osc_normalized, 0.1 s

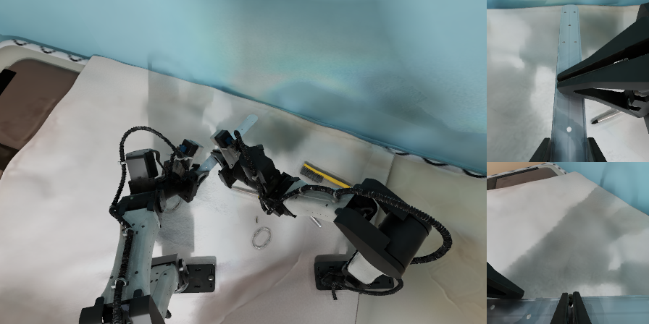R 310 126 121, 59 71 -38, 74 -66 -9, 5. L 265 164 116, 54 -57 -62, -63 -76 15, 31. Camera -7 53 867, 36 0 -93, -2 -100 -1

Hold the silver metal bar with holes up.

[-0.004, -0.002, -0.013, -0.009, 0.008, 0.004, 1.00, 0.000, 0.000, 0.000, 0.000, 0.000, 0.000, 1.00]
